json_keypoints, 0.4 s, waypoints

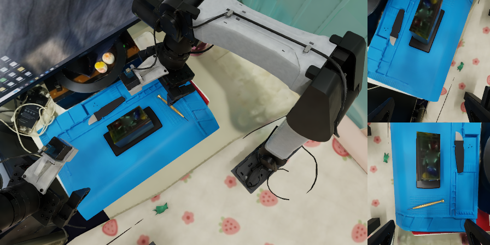R 313 -119 328, 2 40 -91, 100 -10 -2, 94. L 266 166 351, 11 -41 -91, -96 -26 0, 94. Camera 97 -11 868, 20 -17 -97, -65 -76 0
{"right": {"points": [310.0, -167.4, 438.0, 255.8, -113.3, 329.4, 369.3, -124.4, 327.1]}, "left": {"points": [252.7, 214.8, 459.9, 211.0, 150.6, 351.3, 320.9, 180.5, 351.2]}}

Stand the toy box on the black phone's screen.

{"right": {"points": [308.0, -168.2, 443.4, 254.0, -113.5, 334.9, 368.1, -124.8, 333.1]}, "left": {"points": [252.7, 214.8, 460.0, 210.8, 150.5, 351.3, 321.4, 180.6, 351.4]}}
